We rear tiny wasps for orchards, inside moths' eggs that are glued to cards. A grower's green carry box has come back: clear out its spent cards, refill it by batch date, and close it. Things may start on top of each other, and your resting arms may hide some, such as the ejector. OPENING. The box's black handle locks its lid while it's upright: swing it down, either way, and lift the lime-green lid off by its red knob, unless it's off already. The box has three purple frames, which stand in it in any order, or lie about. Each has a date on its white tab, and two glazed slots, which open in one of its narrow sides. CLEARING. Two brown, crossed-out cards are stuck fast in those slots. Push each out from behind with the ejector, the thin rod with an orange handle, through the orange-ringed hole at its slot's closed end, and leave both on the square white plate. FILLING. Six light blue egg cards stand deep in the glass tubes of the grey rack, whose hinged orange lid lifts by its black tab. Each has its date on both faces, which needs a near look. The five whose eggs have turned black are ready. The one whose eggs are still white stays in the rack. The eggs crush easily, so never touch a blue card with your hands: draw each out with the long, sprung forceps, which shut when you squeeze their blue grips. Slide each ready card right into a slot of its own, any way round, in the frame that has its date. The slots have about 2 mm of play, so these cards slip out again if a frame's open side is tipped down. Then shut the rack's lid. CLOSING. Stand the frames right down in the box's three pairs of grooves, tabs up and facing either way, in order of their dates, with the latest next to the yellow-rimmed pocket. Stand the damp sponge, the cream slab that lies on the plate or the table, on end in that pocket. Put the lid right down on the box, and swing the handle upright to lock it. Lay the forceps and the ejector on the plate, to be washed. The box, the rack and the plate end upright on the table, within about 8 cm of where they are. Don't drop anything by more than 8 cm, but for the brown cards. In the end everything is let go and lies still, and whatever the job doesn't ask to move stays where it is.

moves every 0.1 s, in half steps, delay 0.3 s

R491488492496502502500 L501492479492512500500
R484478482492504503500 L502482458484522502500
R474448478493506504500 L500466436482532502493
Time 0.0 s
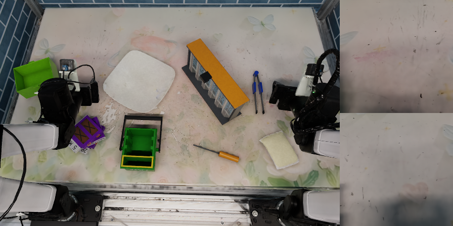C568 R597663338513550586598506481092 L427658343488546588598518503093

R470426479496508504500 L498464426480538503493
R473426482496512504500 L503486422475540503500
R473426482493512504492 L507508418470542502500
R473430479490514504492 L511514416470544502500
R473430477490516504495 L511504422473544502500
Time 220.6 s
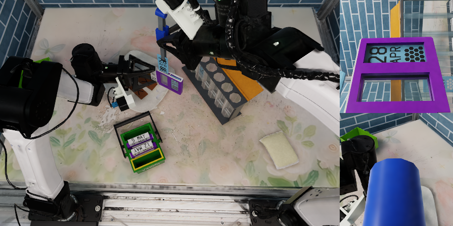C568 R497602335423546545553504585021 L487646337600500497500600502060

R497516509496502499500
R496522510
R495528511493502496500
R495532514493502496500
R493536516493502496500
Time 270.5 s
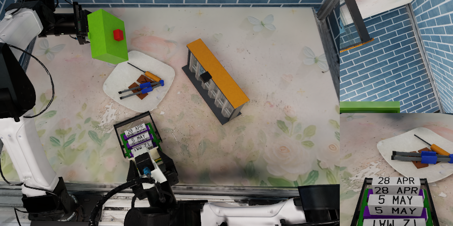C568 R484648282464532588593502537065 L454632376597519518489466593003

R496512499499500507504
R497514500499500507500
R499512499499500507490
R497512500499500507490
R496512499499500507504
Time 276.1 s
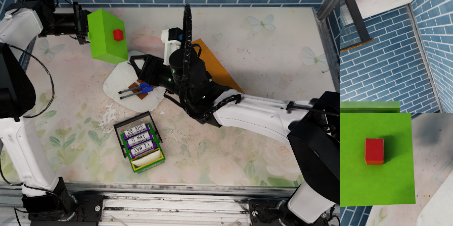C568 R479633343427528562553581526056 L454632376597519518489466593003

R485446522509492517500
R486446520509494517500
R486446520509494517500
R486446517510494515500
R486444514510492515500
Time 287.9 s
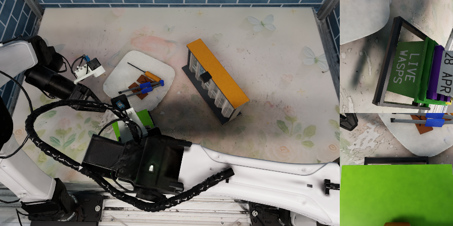C568 R481635289478580556594502534020 L450649315575561473544425451039

L497502492
L498502496
hold
hold
hold
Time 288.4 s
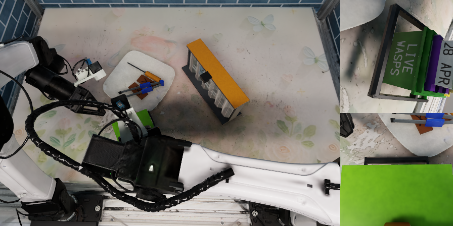C568 R481635289478580556594502534020 L450649312572561469543424452039

R496508502
R492516500
R492524500500500503490
R492530500
R494530500
R492526500
R492526500
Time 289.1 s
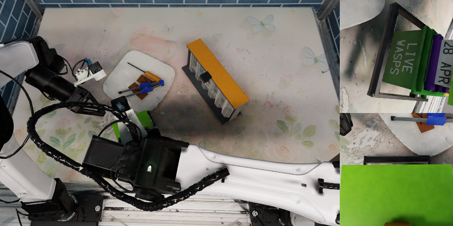C568 R481638289479580556594501534020 L450650312572561468543424452039

R492524500500500503490
R493516502
R493512502
R494512500
R494514500
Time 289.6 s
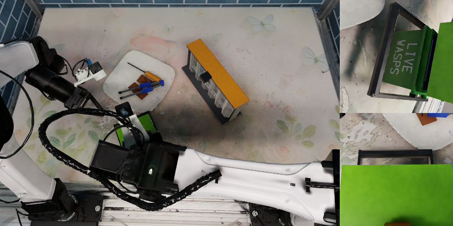C568 R481644289479580556594501534020 L450650312572561468543424452039

R494514500
R497516500
R499518499500500500490
R500512500
R497506500
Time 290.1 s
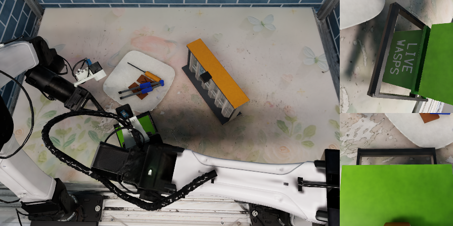C568 R480647289478580556594501534020 L450650312572561468543424452039

R497506500
R500506500
R500506500
R500506500
R500506500
R500506500
R500506500
R500506500
R500506500
R500506500499500499536 L516512510507508496500
R500506500499500499536 L532526519514516491500
R500506500499500499529 L546540522517522488500
L554550524518526487500
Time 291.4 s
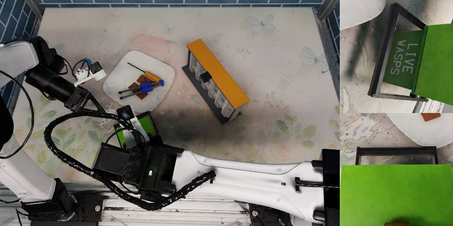C568 R480647289478580556594502534025 L450650313572562469544424451039

R503496500 L556550526518526487500
R503496500 L557548527518524487500
R507478498498500496500 L550542523517518488500
R511460497498500493500 L546538516514514491500
R513440493501496496500 L540532508511508494500
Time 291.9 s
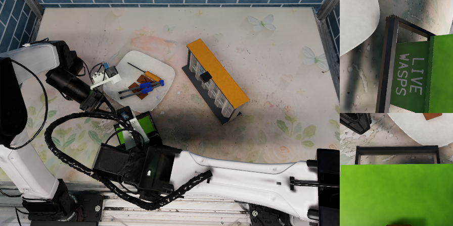C568 R480649289478580556594501534054 L460658314571559461531425442039

R508422489506494503500 L537532502507504496500
R521420473511486505500 L534532488
R532410455517478508500 L531532482497502497500
R547412445520472508500 L522522488
R554426447523472505500 L514512500
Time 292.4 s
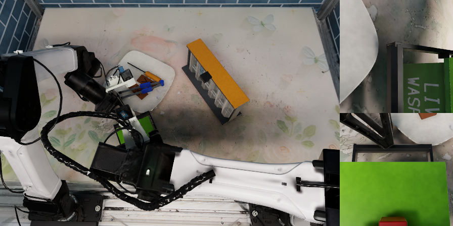C568 R482645288480581555593498536054 L468664314570559460525427436039

R549438455521476504500 L507508504
R532454475518484504500 L506508503
R524458481516488504500 L504508501
R522462483514490505500 L504508501
R522462480513490507500 L503508500
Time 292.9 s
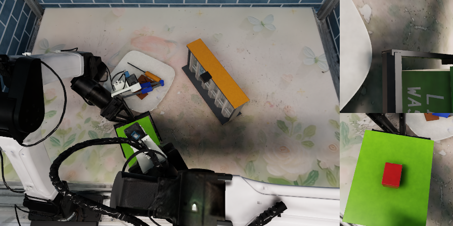C568 R490634276467576556585498552054 L470665312570559459524427436039

R522460483511490508500 L503506500
R518462490510494507500
R515466493510494507500
R514470491510496504500
R517472491510496504500
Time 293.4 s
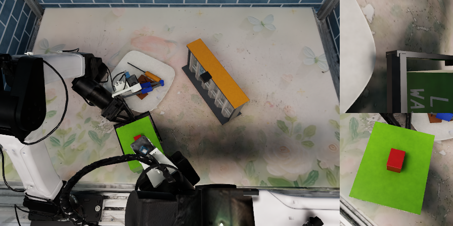C568 R493631271462573557582497558054 L470666312570558459524426437039

R515470493509496505500
R518474495507496504500
R516476501507498504500
R511478503507500501500
R510482504507500501500
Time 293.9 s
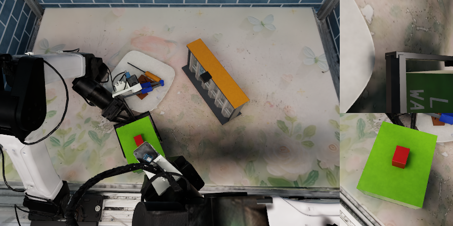C568 R495629269459572556580498560054 L470666312570558459524426437039

R510482504507500501500
R509482505507500501500
R509482505507500501500
R507484504
R506486503
